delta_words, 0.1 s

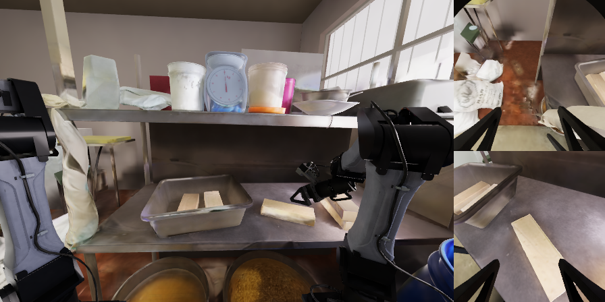R 305 298 590, -54 58 61, 78 7 62, 92. L -617 111 493, -4 56 83, 100 -1 5, 92. Camera 424, 0 19 98, 100 -2 0

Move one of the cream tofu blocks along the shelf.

R left 21 down 7 away 25 tipaway 5 ccw 16
